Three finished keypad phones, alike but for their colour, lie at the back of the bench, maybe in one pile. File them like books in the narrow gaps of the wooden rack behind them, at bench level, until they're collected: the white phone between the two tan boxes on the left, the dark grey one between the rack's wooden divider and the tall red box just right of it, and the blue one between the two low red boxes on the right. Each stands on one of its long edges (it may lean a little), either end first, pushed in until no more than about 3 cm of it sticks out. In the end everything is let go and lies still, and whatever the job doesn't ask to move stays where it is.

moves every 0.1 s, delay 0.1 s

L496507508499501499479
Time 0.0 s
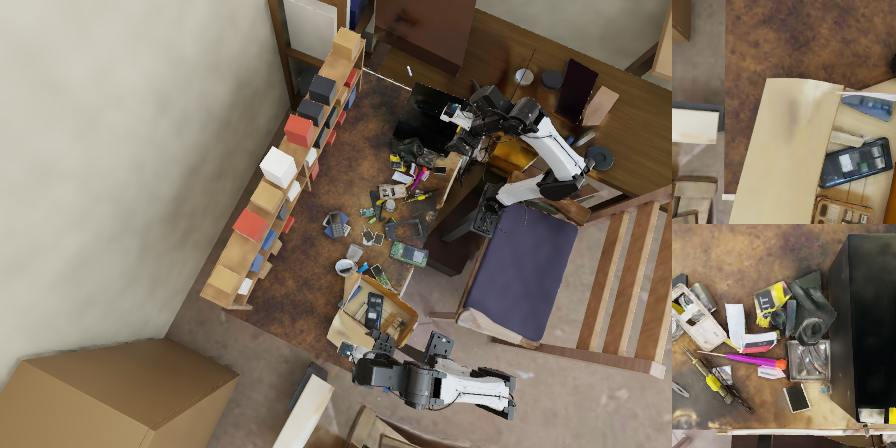C576 R596756386457588522544499590095 L518756228456588518539500592095

L492515515499502498479
L489519527500505499488
L487520535500506500500
L487515539501507503500
L487512541502508504500
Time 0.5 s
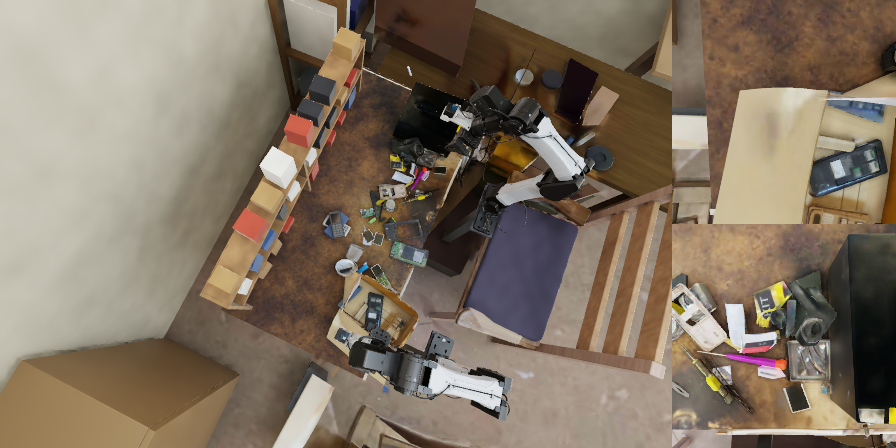C576 R596756386457588522544499590095 L516762236460589520545500589074

L487512541503508504500
L486513542503509504500
L488510533502507504500
L490510534502507503500
L492511537503509503500
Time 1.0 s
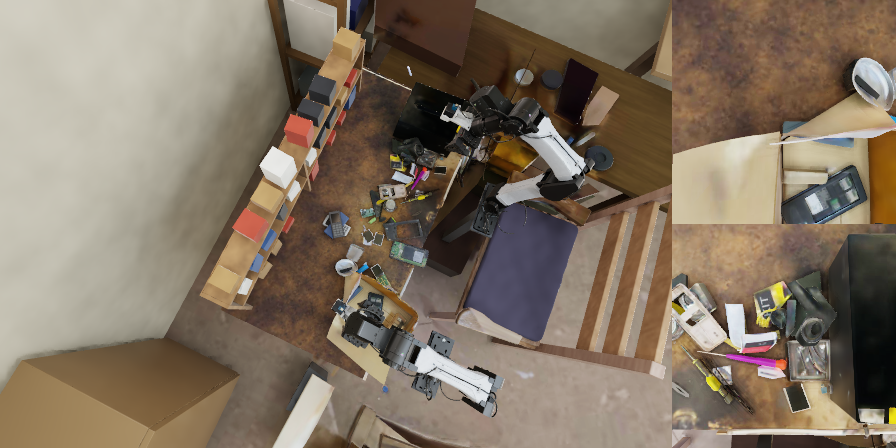C576 R596756386457588522544499590095 L513767252460587528557500582074

L494514543503511502500
L495513535502509501500
L494511536503510502500
L495509539504512502500
L496509546504514502500
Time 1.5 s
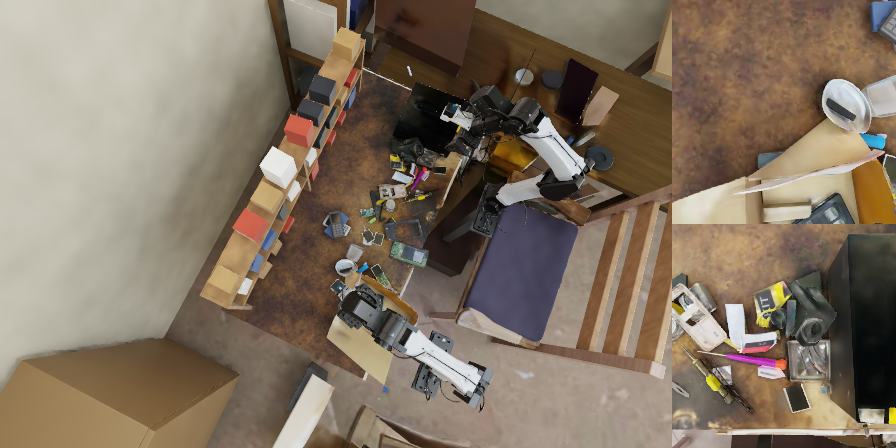C576 R596756386457588522544499590095 L511772265461586533566501575074

L497508540503513501500
L496506541504513502500
L494501543505513504500
L494499549506515504500
L496498540505512504500
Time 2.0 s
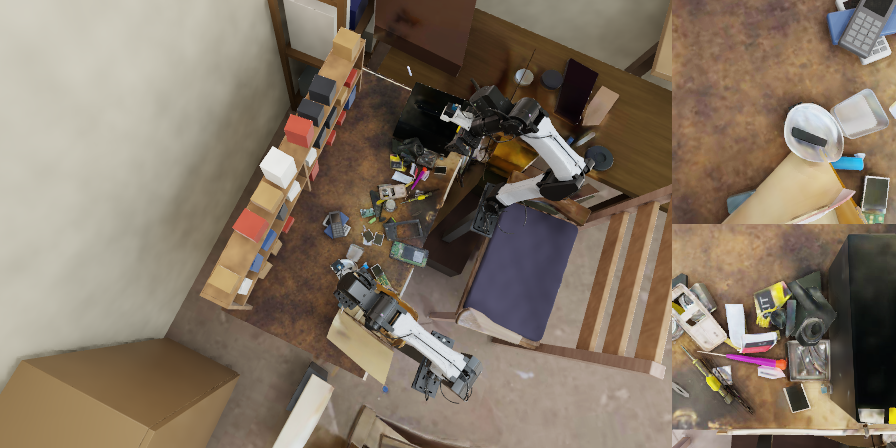C576 R596756386457588522544499590095 L511778280467586540577499564074

L496502539504512503500
L497505539503512502500
L496509546503514502500
L497507537503511501500
L498507536503512502500
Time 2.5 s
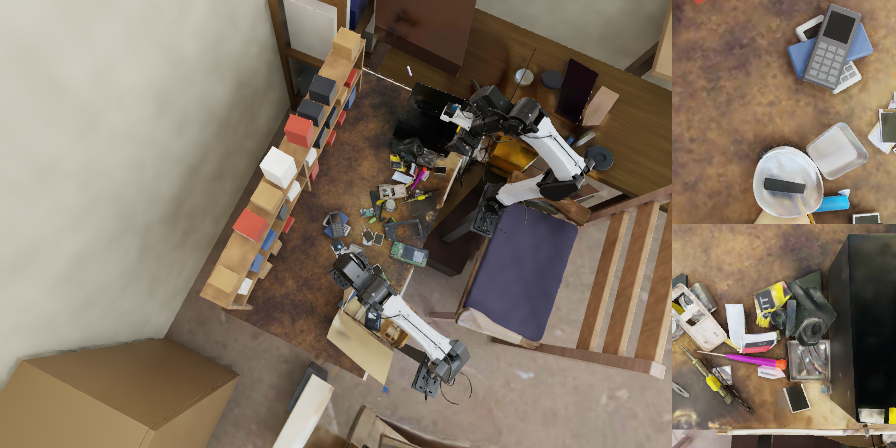C576 R596756386457588522544499590095 L509783294472585545585499553074

L496504539504513503500
L495505547505515504500
L497505540505513502500
L499511537504513502500
L498513537504514502500
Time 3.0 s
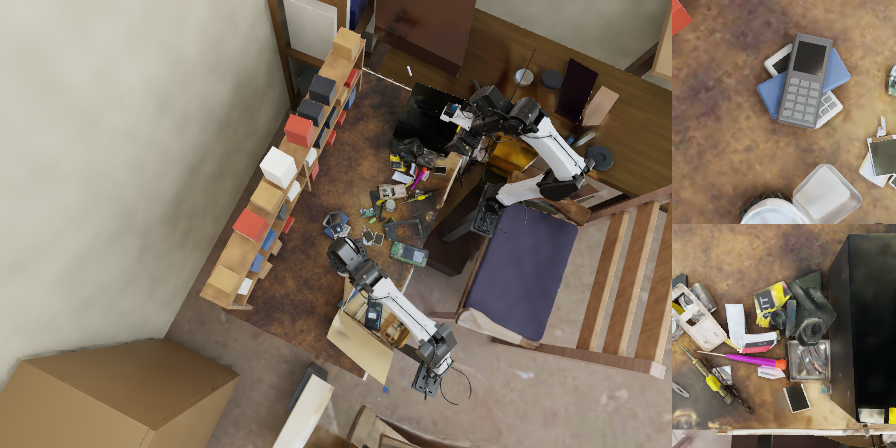C576 R596756386457588522544499590095 L508788307478584550591500541074

L496515543505516503500
L498511535505513503500
L500514527504512502500
L501513520503510501500
L500514520503510501500
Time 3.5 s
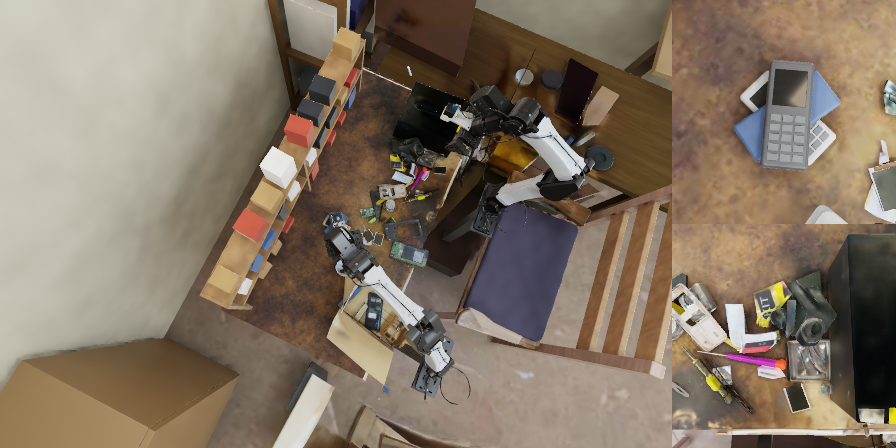C576 R596756386457588522544499590095 L507796317483582554596501529074

L500516519502509501500
L502514517502508500500
L502508516502507500500
L502502514503506501500
L501501510502505501500
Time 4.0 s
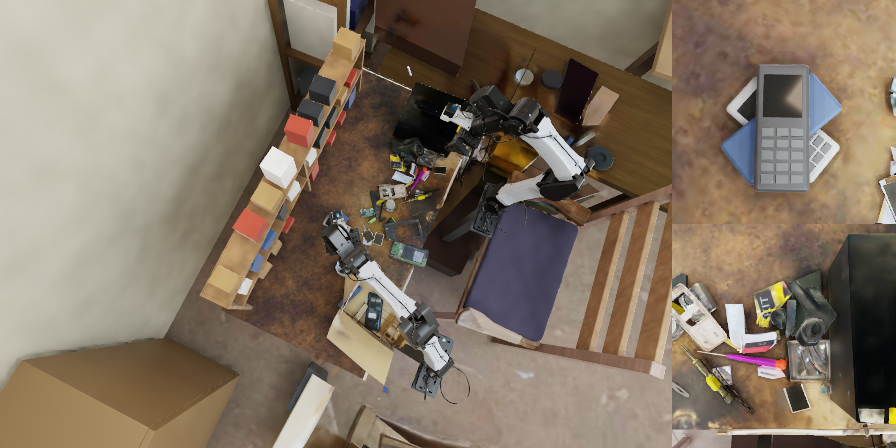C576 R596756386457588522544499590095 L506802320487583555597501523074

L501503506501504500500
L500507505500503499500
L499509504
L499508503500502498500
L500505503
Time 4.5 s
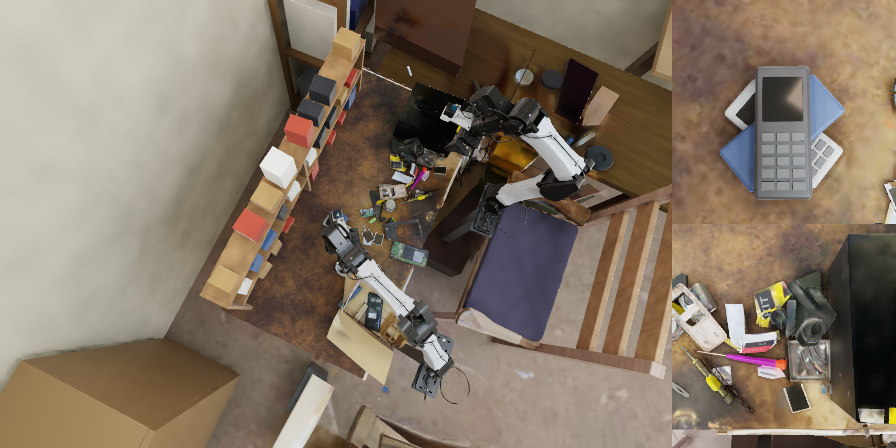C576 R596756386457588522544499590095 L506804321487583554598501521074

L501502504
L501501504
L501501504
L501501504
L502501504
L502501504
L502501504
L501501504
L501501504
L501501504
L501501504
L501500503
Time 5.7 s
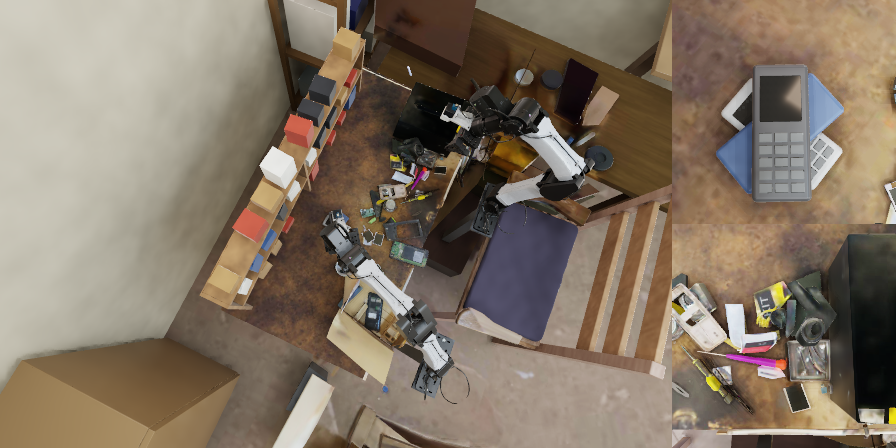C576 R596756386457588522544499590095 L506805321488583554598501521074

L501500503
L500505509502501499500
L499509514502500499500
L494519519503498500500
L491525521502496501500
L493520518502497501500
L493519515501497502500
L493514512501497502500
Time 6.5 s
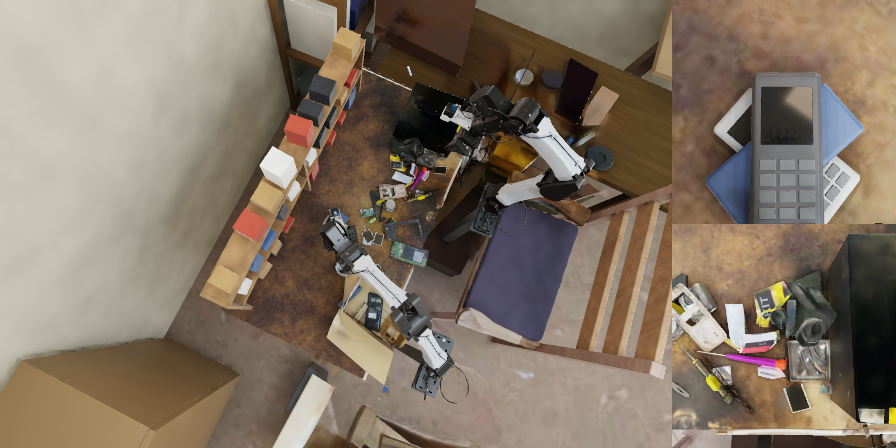C576 R596756386457588522544499590095 L504814325488583554598500522074

L492513511501497503500
L493512510500497502500
L496511509
L497509508
L498508507
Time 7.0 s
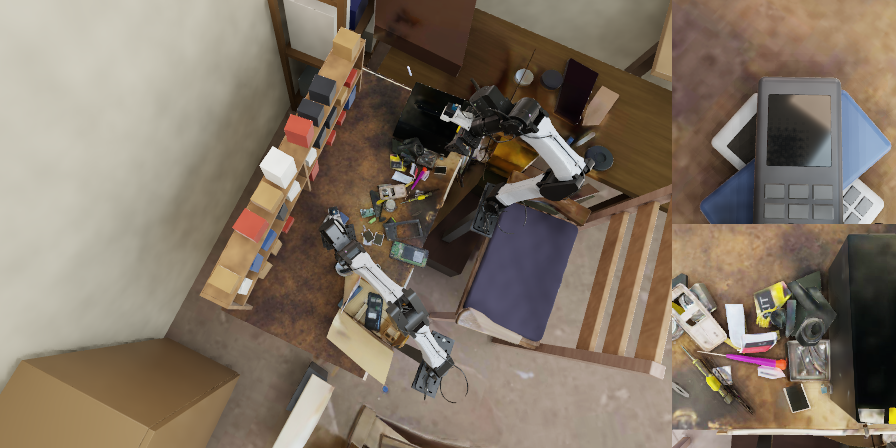C576 R596756386457588522544499590095 L503819328485583553597502524074

L498509507
L499509506
L502509504500501498500
L504508503500503497500
L504506503500503498500
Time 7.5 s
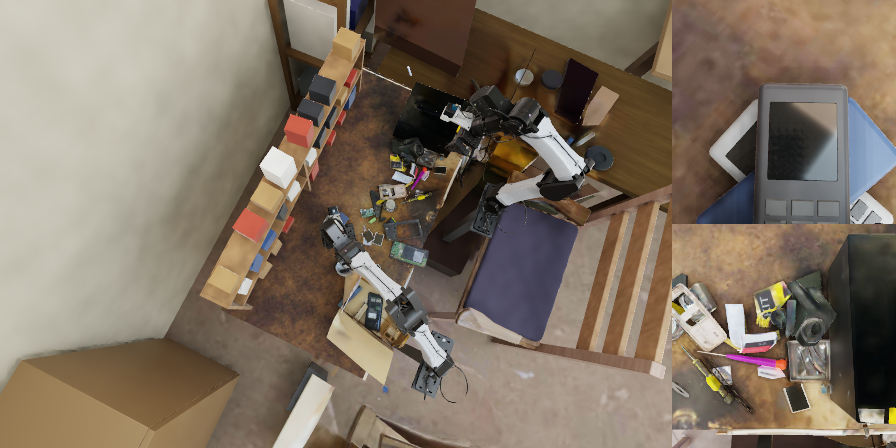C576 R596756386457588522544499590095 L502821329485583554597502524074

L504504503500502498500
L503502502
L503502502
L503502502
L503502502
L503502502
L503502502
L503502501
L503502501
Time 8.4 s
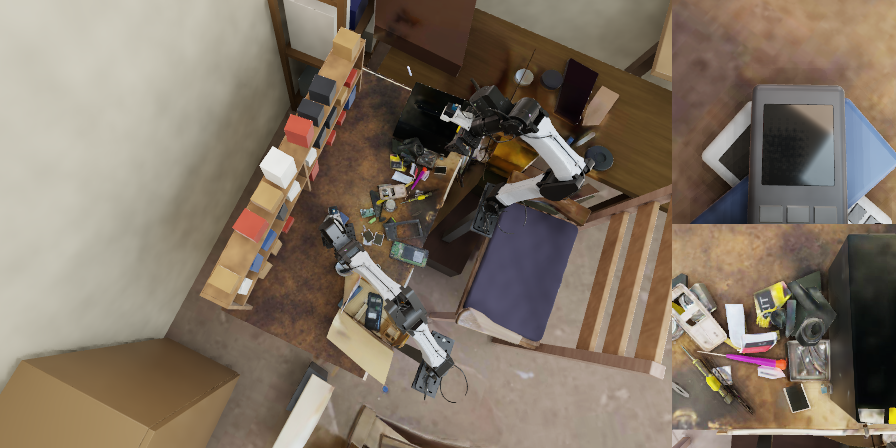C576 R596756386457588522544499590095 L503822329486583554597501523074

L502502500
L502502500
L502502500
L502501500
L502502500
L501501500
L502501500
L502501500
L502502500
L501501500
R500500500500500500460 L502502500500501500460
R500500500500500500460 L502502500500501500460
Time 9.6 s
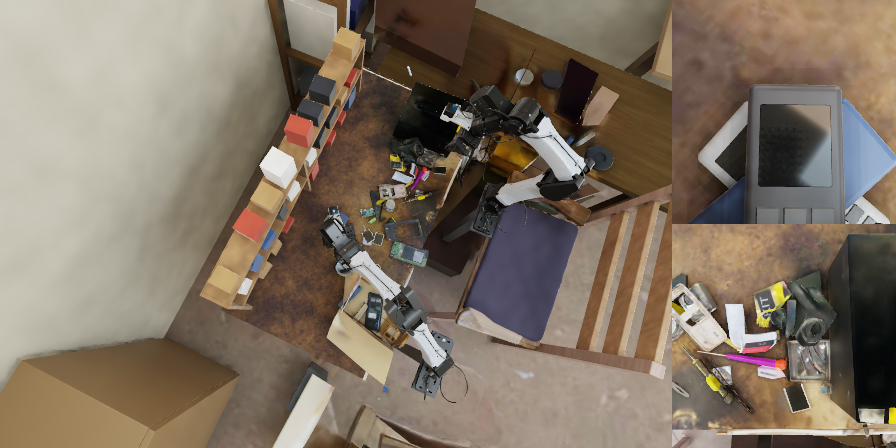C576 R596756386457588522544499590085 L503822329487583554597500523065

R500500500500500500476 L501501500500501500460
L501502500500500500460
L501502500500500500460
L501502500500500500460
L501502500
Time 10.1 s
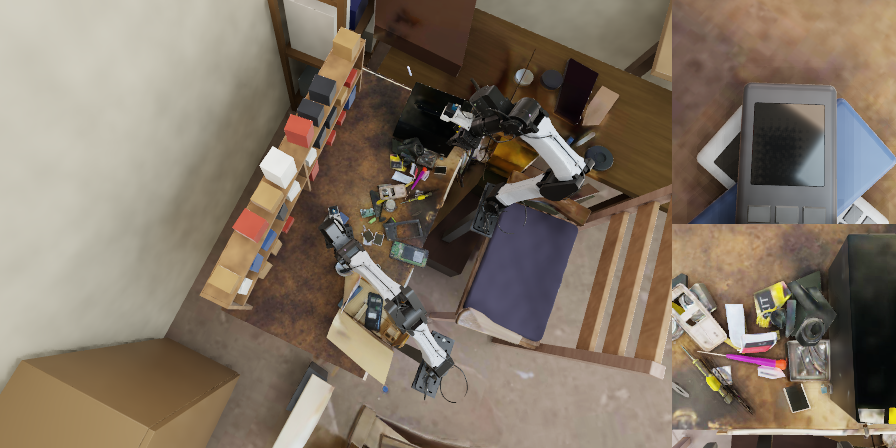C576 R596756386457587522544499590053 L503822330487583555597500523044

hold
R491506497498496501500 L506491498500504501490
R482511494496492501500 L511481496500507503490
R470514488493488504500 L509466496501510508490
R460516483490484507500 L507452495502512514490
R463512482491485508500 L504447497504511515490
R461509480490484511500 L497439498507512518490
R458507477489482512500 L492437498509512520490
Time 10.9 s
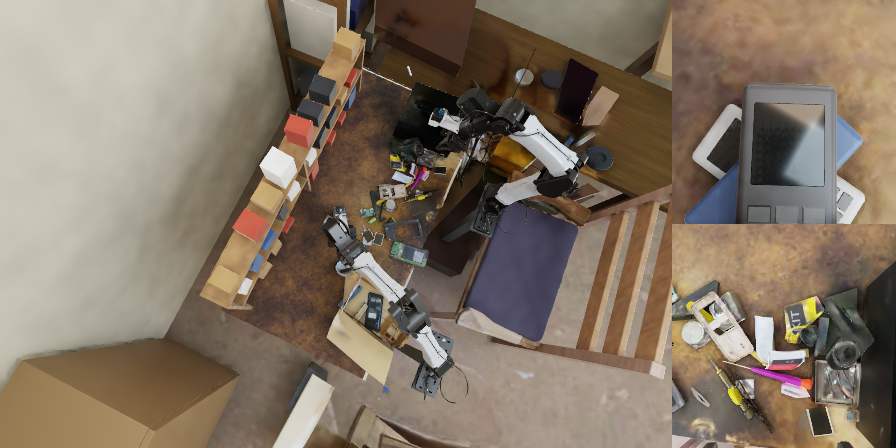C576 R587760383451587511534508594053 L506816328487582556599508511044

R462506479490484511500 L491446498508511518490
R460508476489482511500 L493445500509513519490
R459509473488481512500 L493442502510514520490
R465508475489483511500 L494446501510512517490
R464509474488482511500 L493443500511512519490
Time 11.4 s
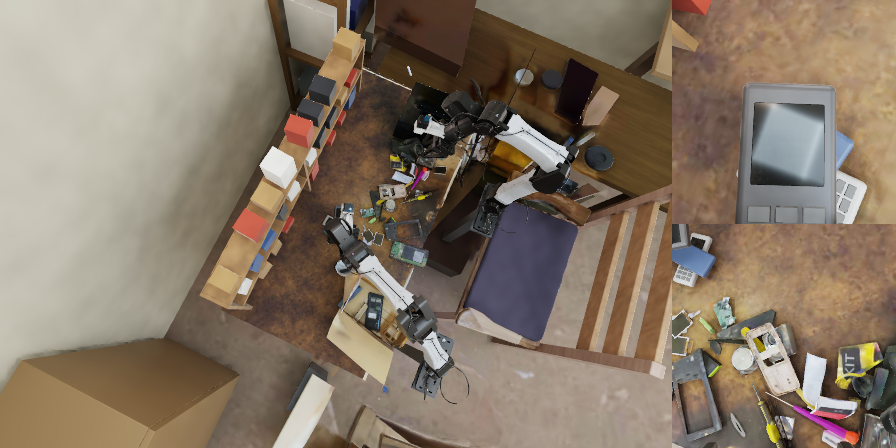C576 R573764377441580491515521596053 L506805329483576563597525496044

R462509473487481511500 L494443500512513520490
R466508475489483510500 L494448500511512518490
R463507474488482511500 L495450500511513520490
R461504474488481512500 L495453499512514522490
R467501477490483511500 L496459498510511519490
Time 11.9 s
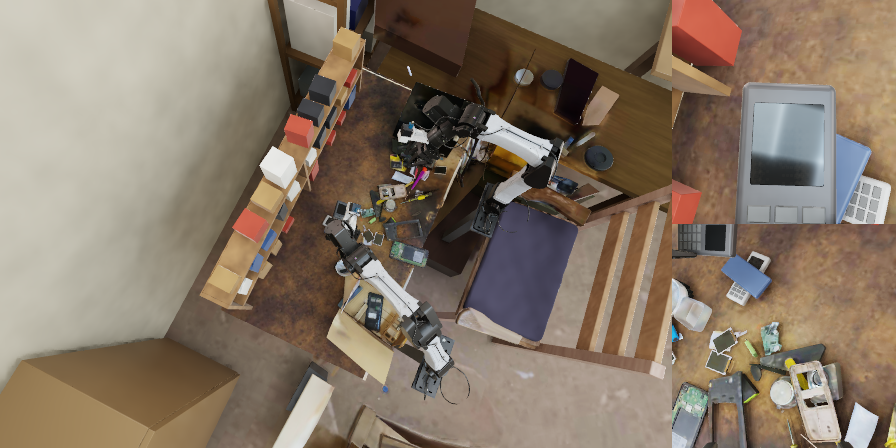C576 R561768371437572471496534594053 L505796329482568571589542483044

R465500476490482512500 L496459498511512520490
R463495475490481514500 L496459499512514522490
R468492478491484514500 L497461498511512519490
R467498476490483513500 L497461497512513521490
R467502474488482512500 L497460497512514523490
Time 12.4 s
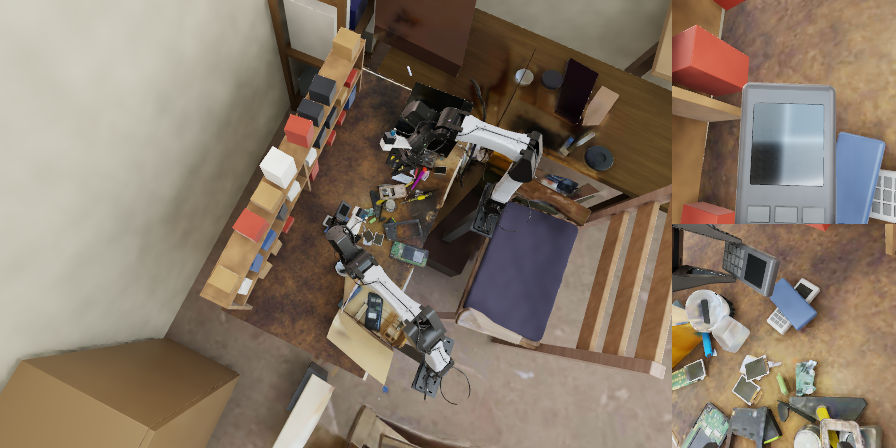C576 R548772365437562453477543587053 L505793329483561577578557473044

R472500477489484510500 L498462497511512520490
R470503476488482510500 L498462497512513521490
R470503474487481511500 L498462496512515523490
R475499477489484510500 L499464495511512520490
R475505476488484508500 L498465495510511519490
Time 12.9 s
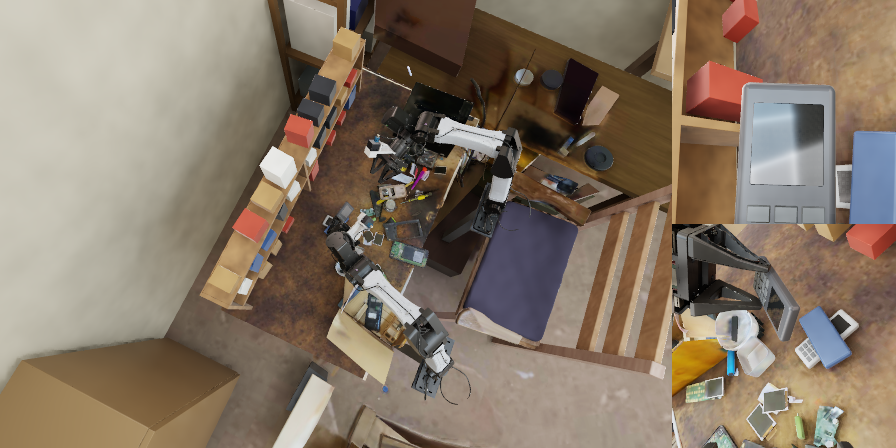C576 R536776359442550436458549576053 L505792328486553583561571465044

R473506476486484507500 L498465495510510518490
R476503480488486506500 L498466496509509515490
R476508476488487505500 L497472496508507512490
R477509473489488505500 L497477496507505510490
R480504476491490505500 L498479496506504508490
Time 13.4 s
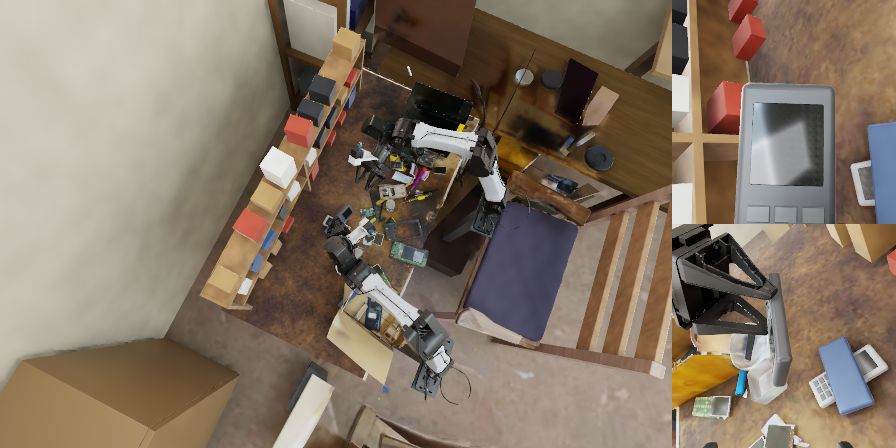C576 R524782353449540424445553565053 L505791327488548587547580462044

R481509473493492503500 L498484498505502506490
R484511472494495501500 L496484500505500505490
R486511475494497500500 L496486501504499504490
R488513476495498498500 L496487500504499503490
R491517479495499496500 L497488500503499503490
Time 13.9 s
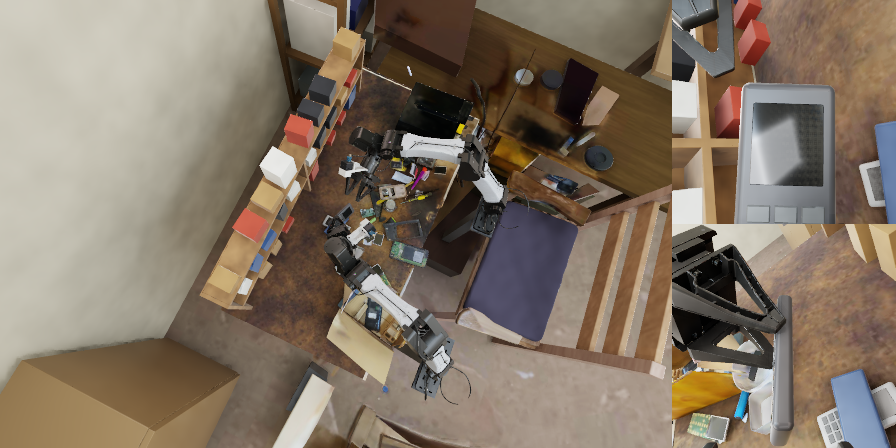C576 R517785344453535419439552559053 L504791327489546588543582462044

R492519483496500495500 L497488499503499503490
R494520485497500495500 L497489499503499502490
R494519488498500495500 L497489499503499502490
R496517491498500496500 L497489499503499502490
R498513493499500497500 L497489499503499502490
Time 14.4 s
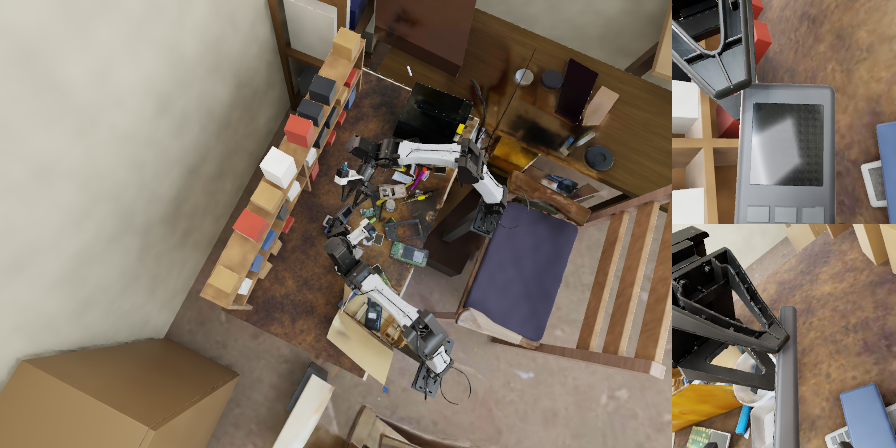C576 R514787339453534419439554558053 L504791327489546588543582463044

R499508493 L497489499503499502490
R500504493499500498500 L497490499502499502490
R500501493500499499500 L498491498
R500501494 L499491498
R501501494 L499492498
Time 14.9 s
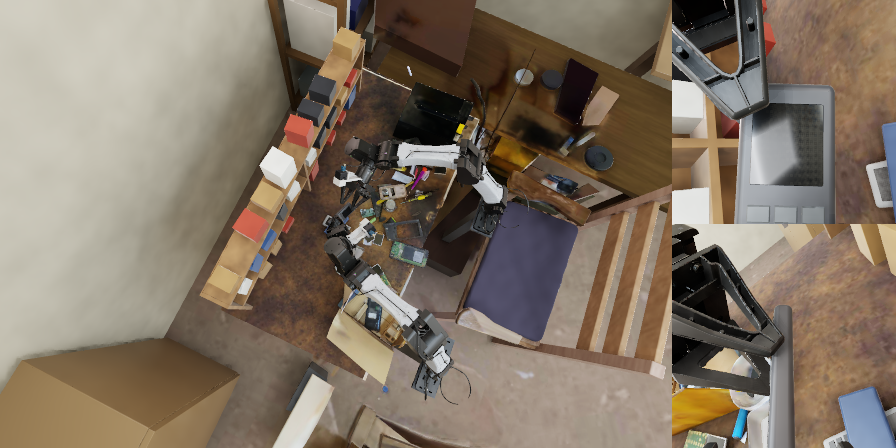C576 R513788338452535419440554559053 L504790328488545589542583464044

R501501495 L499492498
R501501495 L499492498
R501500495 L499492498
R502500495 L499492498
R502500495 L499492498
R502500495 L499492498
R502500495 L499492498
R502500495 L498494499
R501500496 L498497499
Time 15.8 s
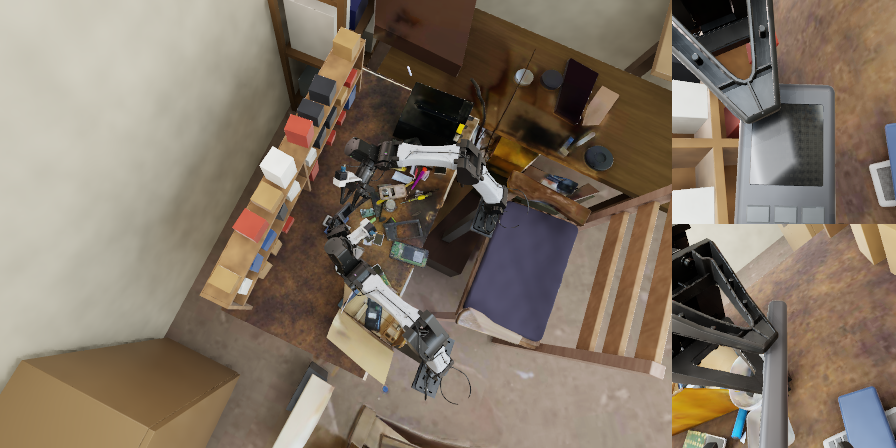C576 R513788338452535419440554559053 L504789328488544589542584464044

R501500497 L498498499
L498498499
L498498499
L498498499
L498498499
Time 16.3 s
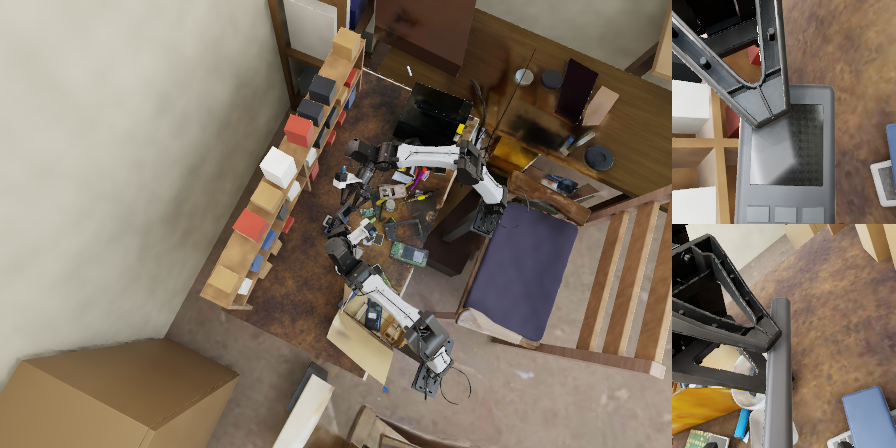C576 R514788337453535419440555558053 L504789328488544589542584464044

L498498499
L499498500
hold
L500498500
L500498501
L501498501
R503503499 L500498501
R505505499 L500498501
R508507499 L501498501
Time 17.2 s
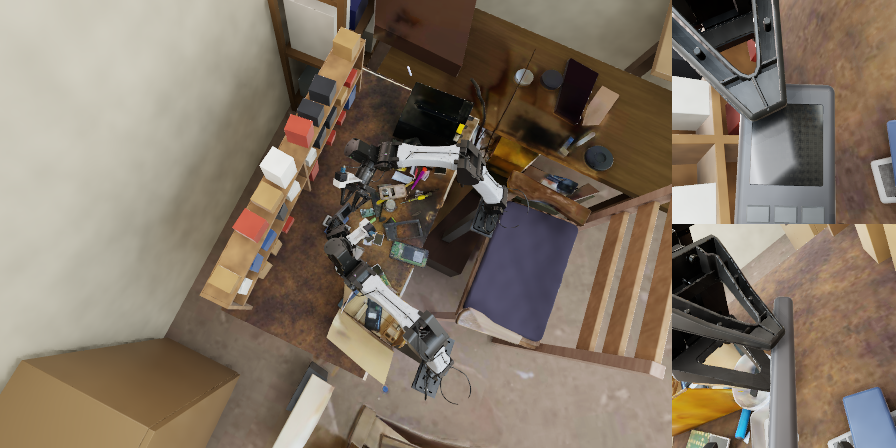C576 R513788337453535419440554558053 L504789327487544589542584464044

R509507499 L501498501
R507501499 L501498501
R504493500500500503500 L501498501
R503490500500500504500 L501498501
R503490500500500504500 L501498501
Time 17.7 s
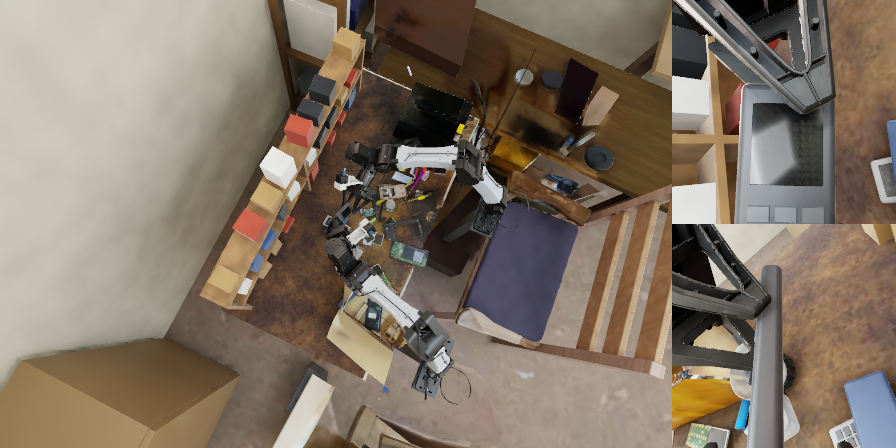C576 R515792337454536419442557558053 L503789327487544589542584464044

R504490500500500503500 L501498501
R503488500500500503500 L501498501
R503488500500500503500 L501498501
R503488500500500503500
R503488500500500503500
R503488500500500503500
R503488500500500503500
R503488500500500503500
R503489500
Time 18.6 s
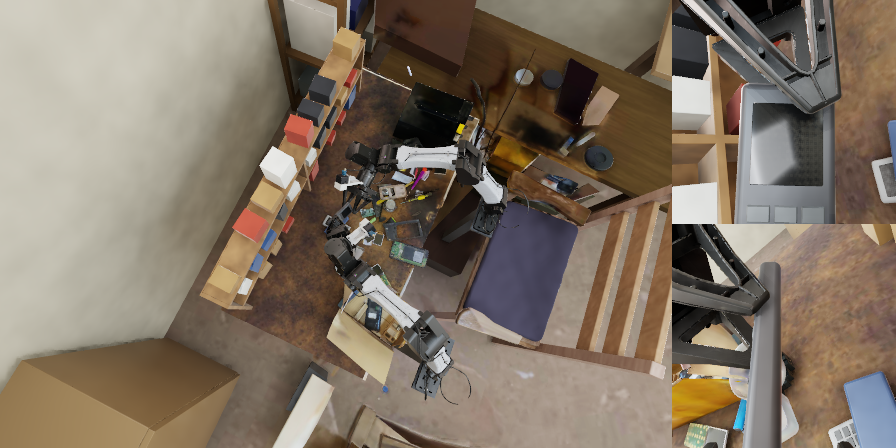C576 R515792337454536419441556558053 L504788327487544589542584465044

R501492500
R501498501
R500502501
R500503501
R500503501
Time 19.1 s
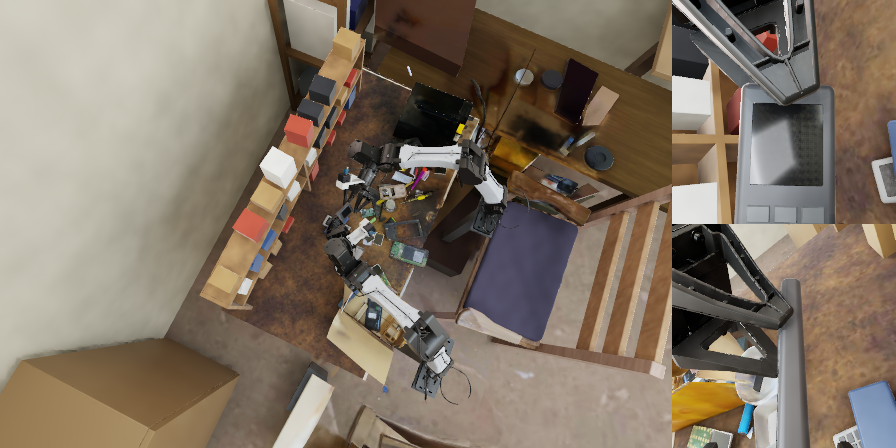C576 R516789336453534419439554558053 L504788327487544589542584465044

R500503501
R500503501
R500503501
R500503501
R500503501
R500503501
R500503501500500499460
R500502501500500499460
R500502500500500499467
R501502498499499499487 L498501500
R501502498500499500489 L498502500
